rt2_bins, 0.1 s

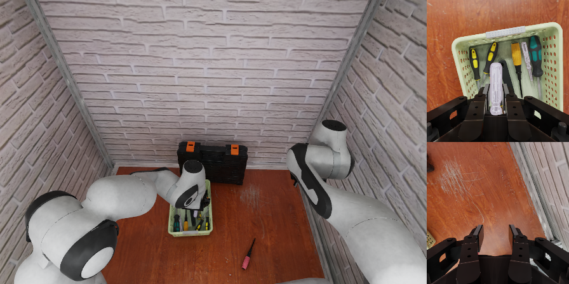R 390 -414 375, -1 -1 -100, -42 -91 1, 36. L 394 23 163, 2 1 -100, 9 100 1, 16. Camera -121 -52 1157, 69 0 -73, 2 -100 1

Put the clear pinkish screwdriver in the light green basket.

0 128 128 128 128 128 128 149 137 133 122 128 128 132 254
